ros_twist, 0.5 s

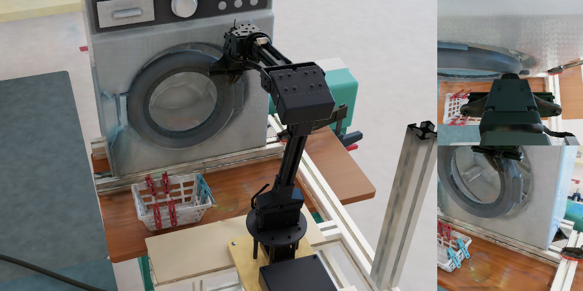R 310 -12 270, 52 0 -86, 0 -100 0, 0. Camera -645 296 915, 74 -22 -63, -29 -96 0

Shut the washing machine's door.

twist: {linear: {x: -0.065, y: -0.028, z: 0.009}, angular: {x: 0.01, y: -0.01, z: 0.00}}
gripper: {position: 0.012}
